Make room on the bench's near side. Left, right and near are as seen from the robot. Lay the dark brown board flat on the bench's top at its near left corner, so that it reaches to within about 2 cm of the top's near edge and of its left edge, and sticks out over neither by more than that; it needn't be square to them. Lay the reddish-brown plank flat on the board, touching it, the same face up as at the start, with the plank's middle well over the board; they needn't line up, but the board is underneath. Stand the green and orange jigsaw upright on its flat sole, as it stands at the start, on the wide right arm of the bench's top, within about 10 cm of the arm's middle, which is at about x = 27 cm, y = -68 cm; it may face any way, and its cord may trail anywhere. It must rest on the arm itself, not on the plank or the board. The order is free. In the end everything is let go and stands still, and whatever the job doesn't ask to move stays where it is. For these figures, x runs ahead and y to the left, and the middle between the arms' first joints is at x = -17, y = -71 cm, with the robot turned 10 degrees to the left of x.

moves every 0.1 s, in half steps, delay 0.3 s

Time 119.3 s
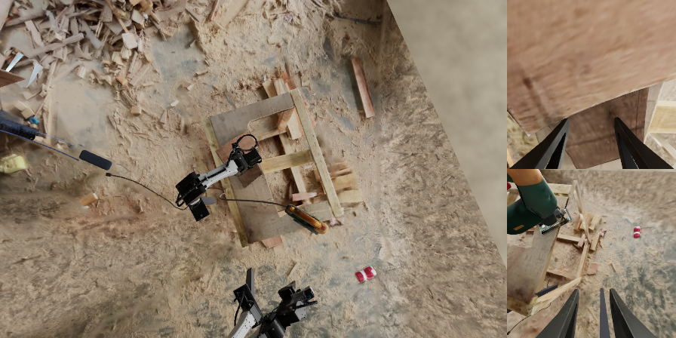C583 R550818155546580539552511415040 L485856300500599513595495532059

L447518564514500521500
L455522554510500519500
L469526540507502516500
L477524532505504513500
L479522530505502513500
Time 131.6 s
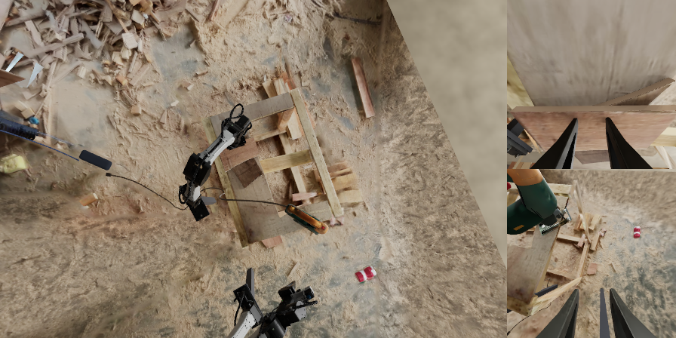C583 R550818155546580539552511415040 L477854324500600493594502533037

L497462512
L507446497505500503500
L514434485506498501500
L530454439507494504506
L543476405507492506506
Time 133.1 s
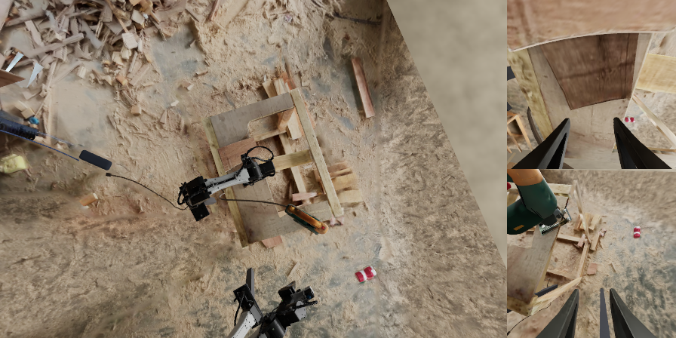C583 R550818155546580539552511415040 L499844276496600498592504538058

L515562516514490503500
L511560517513494507500
L512550519511498505500
L512542521511498505500
L507538522511500506500
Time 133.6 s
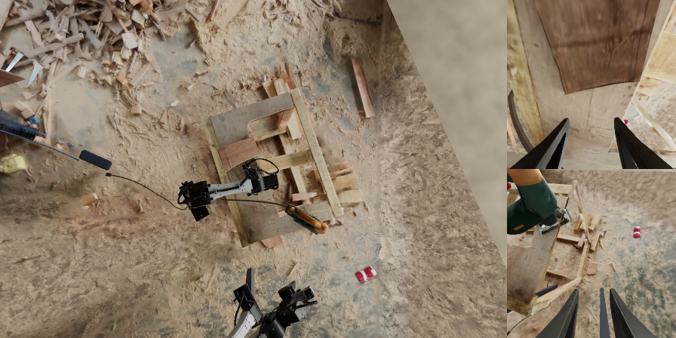C583 R550818155546580539552511415040 L502847270497600500589502546059

L504536521510500508500
L504536521510500508500
L504536521510500508500
L504536521510500508500
L504536521510500508500
L504536521510500508500
L502530519509500506500
L501518513507500504500
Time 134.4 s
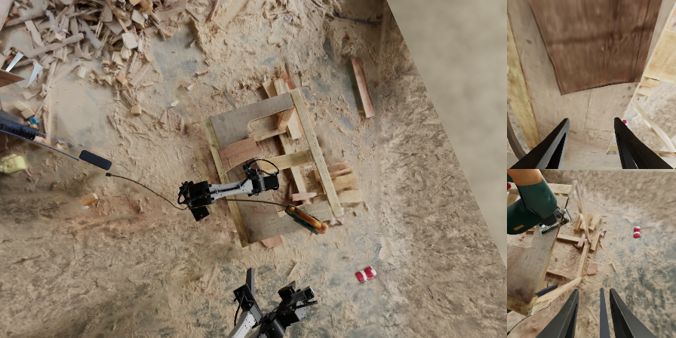C583 R550818155546580539552511415040 L503849270497600502589502546059

L500506508
L501502506
L499502504
hold
hold
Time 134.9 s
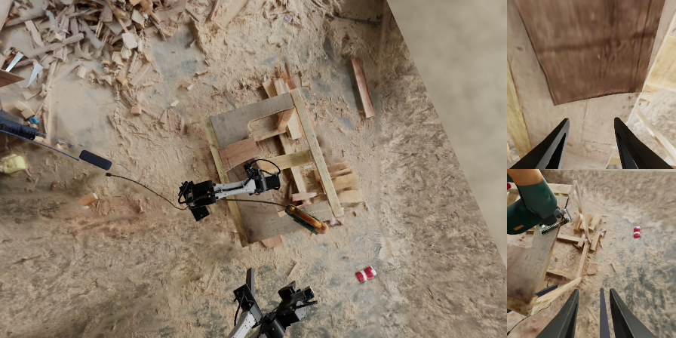C583 R550818155546580539552511415040 L503853272495600505589502546059

L500508502505500503500
L501514504509498506500
L501522504515498507500
L503524505518496510500
L503520507517496508500
L500518508513496505500
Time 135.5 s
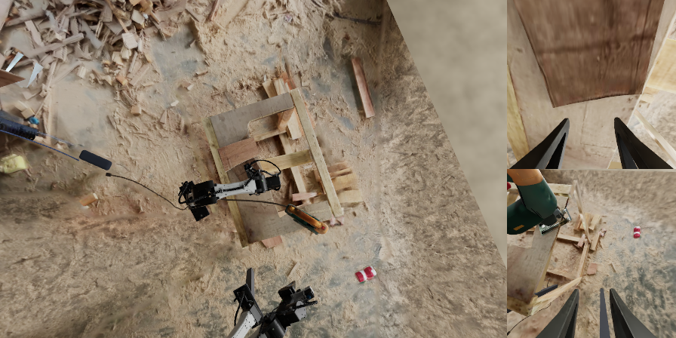C583 R550818155546580539552511415040 L503854273492599508588503547059

L502512509508498502500
L501510506506498501500
L499512504
L496514501
L496512501
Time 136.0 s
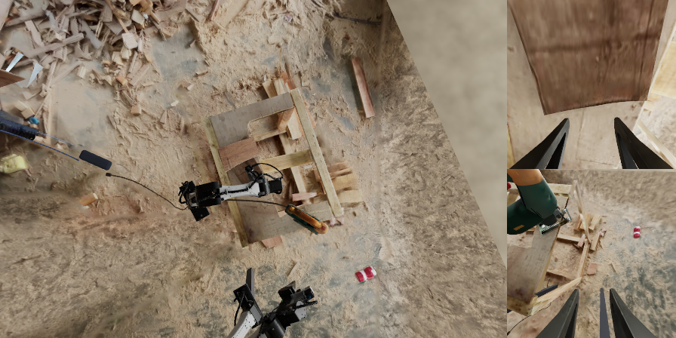C583 R550818155546580539552511415040 L504857273490598515588502548059

L496508501
L496506501
L496504501
L496504499
L496504499
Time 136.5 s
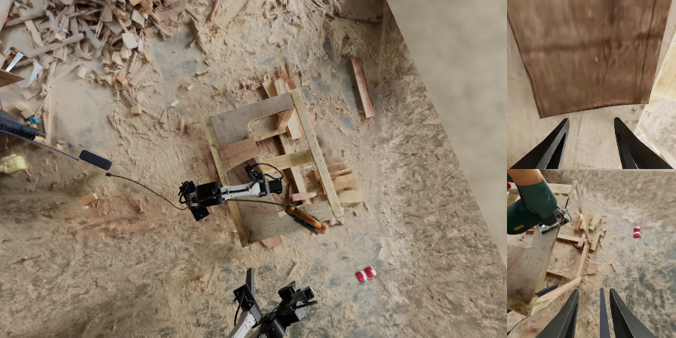C583 R550818155546580539552511415040 L504859274489598515587502549059

L496504499
L496504501
L496504501
L496504501
L496502501
L496502501
L496502501
L496502501
L496502501
L496502499
L496502499
L496502499
L496502499
L496502499
L496502499
L496502499
L496502499
L496502499
L496502499
L492502507
L487502513
L480500524501500504500
L472498533503500505500
L464496541505504507500
L456494550505506507500
L456492552505510507500
L451492557505514507500
L458486550505510507500
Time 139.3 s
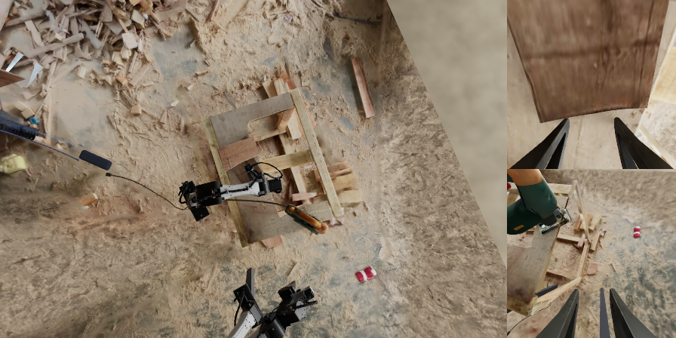C583 R550818155546580539552511415040 L503859275489598517588502548059

L466484542505510505500
L471486537503510505500
L471484539503510503500
L474484535503506503500
L474482535504506501500
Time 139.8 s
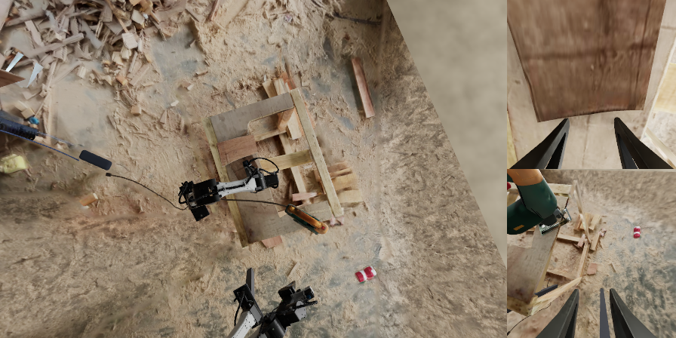C583 R550818155546580539552511415040 L498858280488598517591504542059

L476482534504506501500
L476482536504508499500
L478482534504506499500
L481482531506504499500
L486482526506504499500
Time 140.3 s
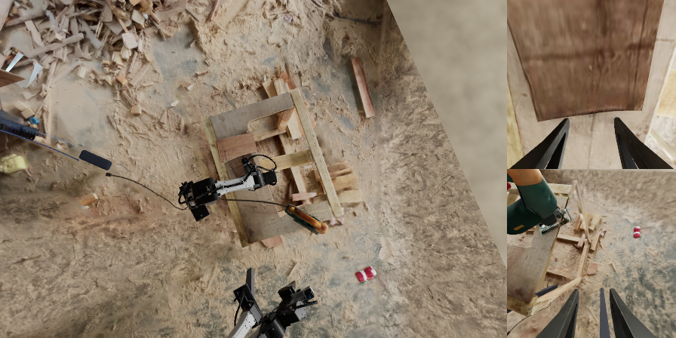C583 R550818155546580539552511415040 L496858283487598517592505539059

L489480524507502497500
L489480524507502497500
L500500500500500500500
hold
hold
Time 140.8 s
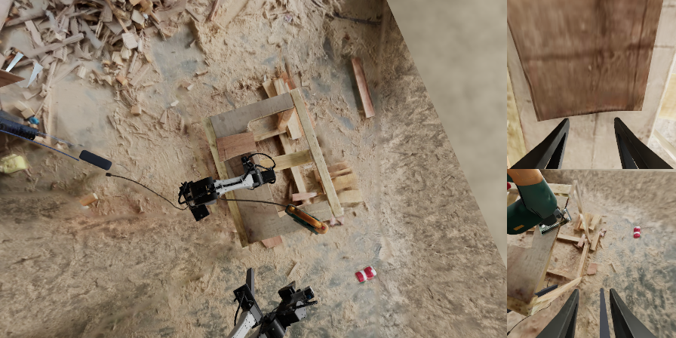C583 R550818155546580539552511415040 L495858284487598517593506537059

L499498504
L499498504
L499498504
L499498504
L499498504
L494500511503500497500
L486500517503502495500
L478498528506502493500
L469496538506504493500
L465492546505504497500
L465488550506504499500
L466486550506506499500
L468490550506508499500
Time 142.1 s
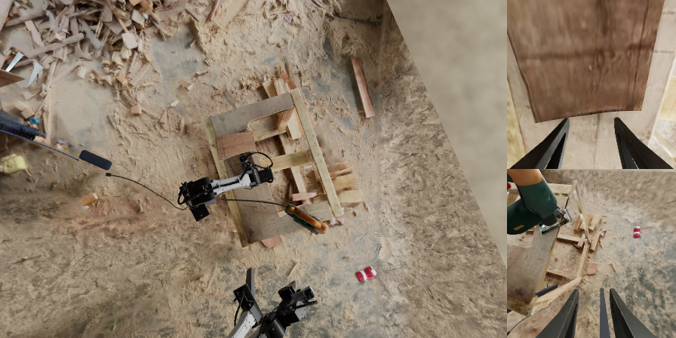C583 R550818155546580539552511415040 L493858286491598517593502537059

L468490554506508499500
L469490557507508497500
L471490557507506497500
L467488566507506497500
L464488572507506495500
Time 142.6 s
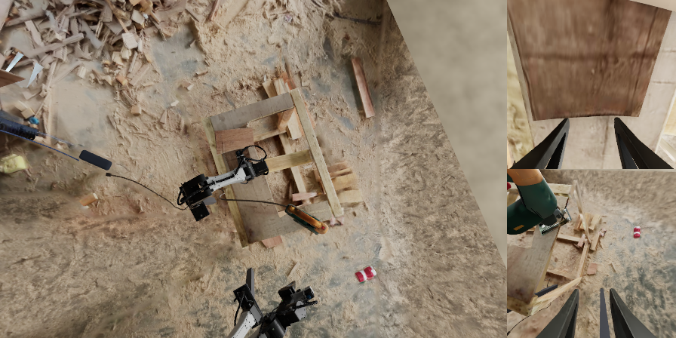C583 R550818155546580539552511415040 L488858292490598517593503536059

L463480574509504496500
L470478563509506496500
L478474555509504496500
L489478541510506494500
L491478541510504494500
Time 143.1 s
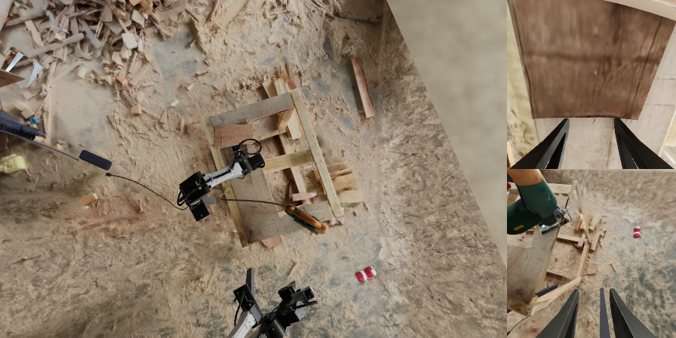C583 R550818155546580539552511415040 L482858300490598516593504536059

L493478539510502494500
L496474538510502492500
L498478536510500492500
L497478540510500492500
L497478542512498492500
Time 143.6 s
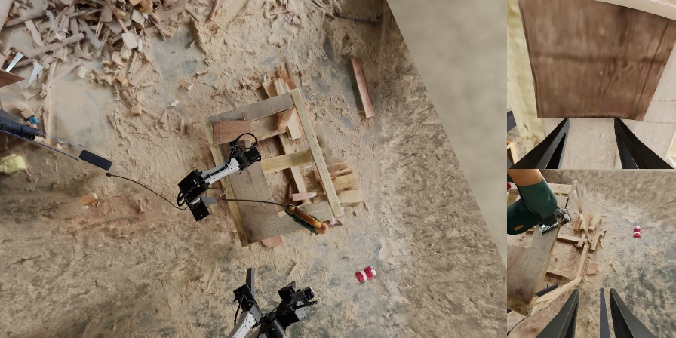C583 R550818155546580539552511415040 L480858303489598515594505534059

L497478542512498490500
L502478537512498490500
L505478532512500490500
L508480530512500490500
L508480528512498490500
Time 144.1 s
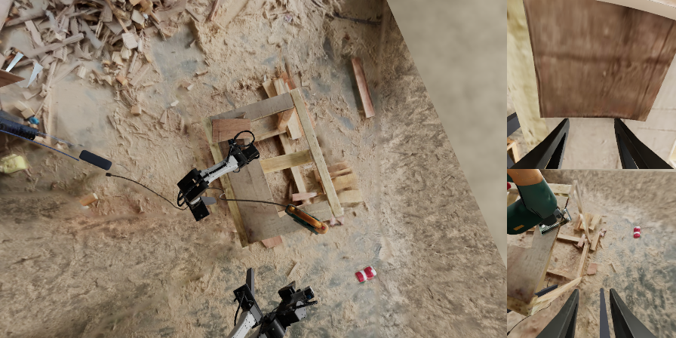C583 R550818155546580539552511415040 L478858306489598515594506534059

L500500500500500500500
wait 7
L501498515506496493500
L500496527511492486500
L501494543516488485500
L501492560518482485500
L501490568517480489500
L505490569516478491500
L511490562514480491500
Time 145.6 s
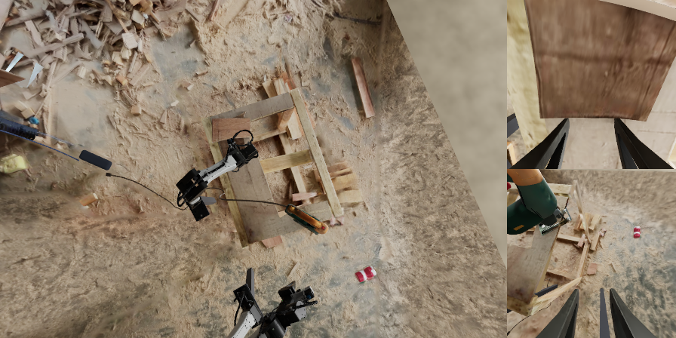C583 R550818155546580539552511415040 L477858307490598516593503535059

L512490556514482491500
L511490545512486492500
L510490539512488492500
L511488517506492493500
L510486494499494496500
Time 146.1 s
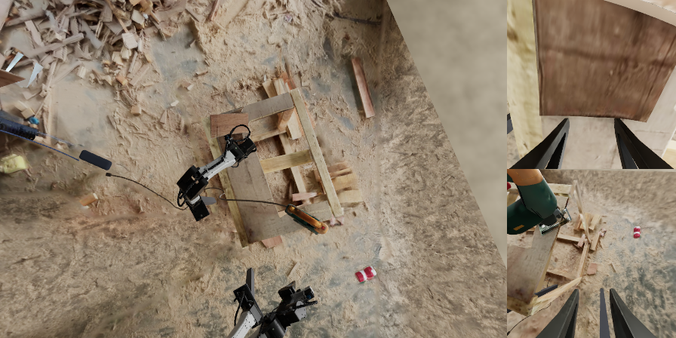C583 R550818155546580539552511415040 L476858313490598517590501543059

L508452492499498496500
L506418489501502496500
L499386504503530495500
L492364517508558490500
L479346530514588491500
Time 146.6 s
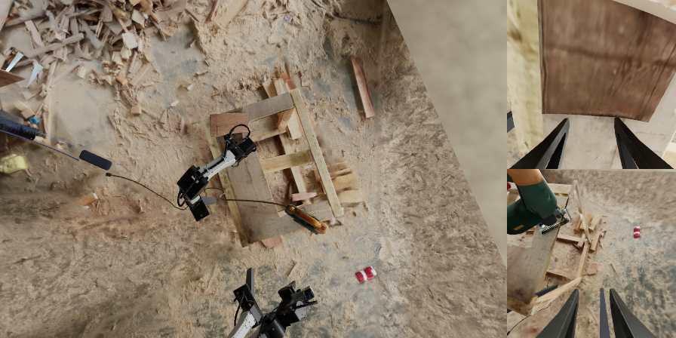C583 R550818155546580539552511415040 L475857313489598516590503544059

L468336542516604491500
L467348546518598494500
L473362541518588494500
L485392523514570493500
L495412513512554490500
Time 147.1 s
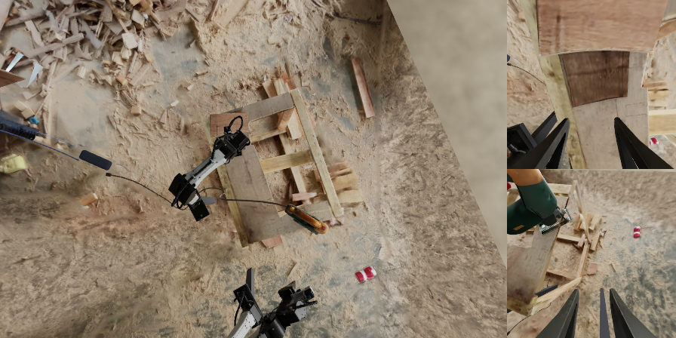C583 R550818155546580539552511415040 L470834320497597525600501505059

L507432504509538488500
L515444499509524486500
L518448500510516484500
L518450500510510482500
L520450500510508482500
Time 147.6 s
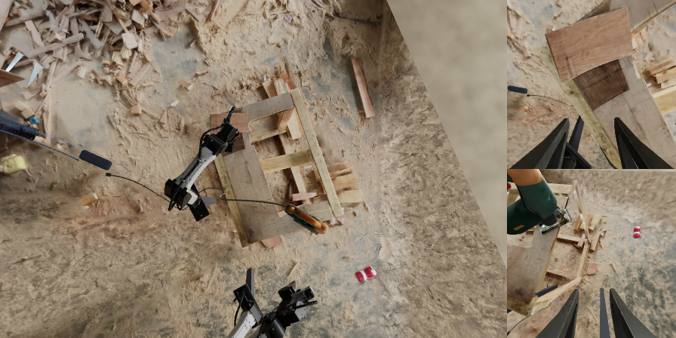C583 R550818155546580539552511415040 L465825323501597526597505477059

L520450502511506480500
L520450502511506480500
L522450503511506480500
L520450502511506480500
L520450504511506480500
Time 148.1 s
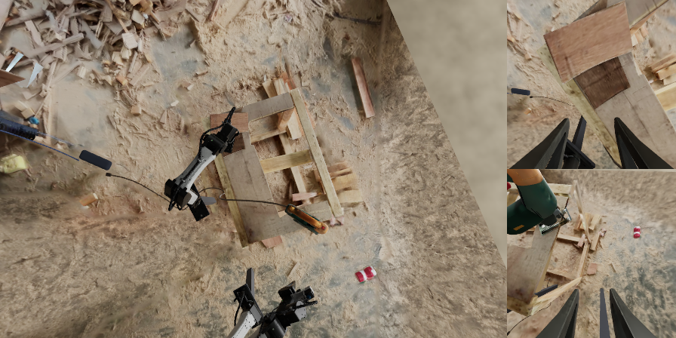C583 R550818155546580539552511415040 L465825323501597525597506475059

L520450504511506480500
L520450504513504480500
L520450504513504480500
L520450504513504480500
L520450504513504480500
L520450504513504480500
L520450504511504480500
L518454504510504482500
L514468503507504487500
L508486502504502493500
L508490502501502494500
